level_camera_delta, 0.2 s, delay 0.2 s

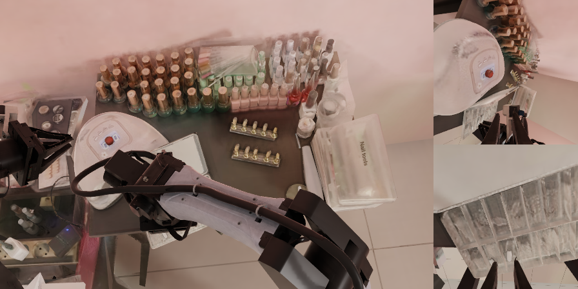R -90 785 226, -3 100 9, 99 2 12, 16. L -277 657 334, 64 53 55, 39 -85 36, 12. Camera 823, 0 89 45, 100 0 0

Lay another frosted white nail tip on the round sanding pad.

R502509499499500498501 L500500500500500500501
